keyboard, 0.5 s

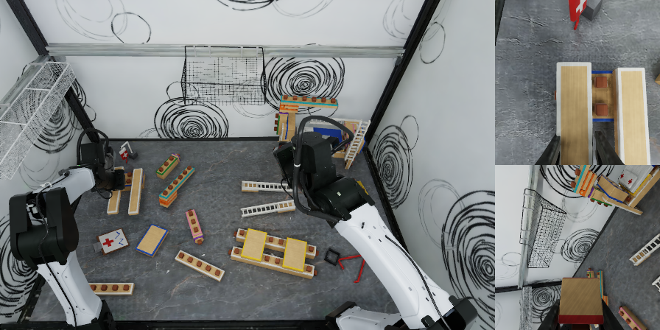R 95 532 485, -23 42 88, 38 87 -31, 31. L -452 828 597, -8 86 51, 99 0 15, 31. Camera 897, 1 77 64, 100 -1 0

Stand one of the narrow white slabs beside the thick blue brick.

R> x31 L> a1 f1 s1 k1 l1 x31
